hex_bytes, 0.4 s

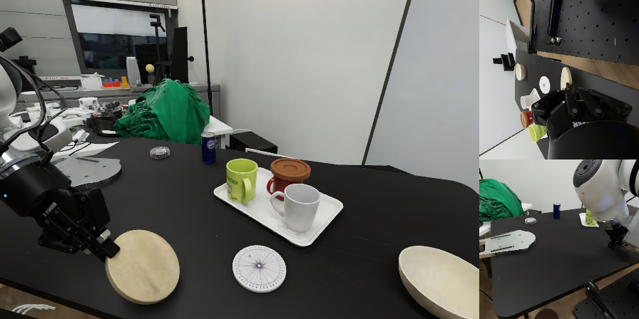R -197 291 266, 69 71 -18, -72 69 -3, 11. Camera 392, 1 43 90, 100 -3 0

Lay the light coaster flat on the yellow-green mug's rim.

808802804800800800FFD
